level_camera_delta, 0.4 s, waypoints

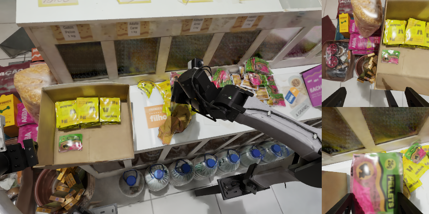R 140 578 374, -20 69 69, 97 21 7, 66. L -332 558 133, -14 83 54, 96 -1 26, 90. Camera 815, 10 89 45, 99 -11 0

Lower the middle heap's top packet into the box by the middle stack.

R360489434498453479496 L500500500500500500501
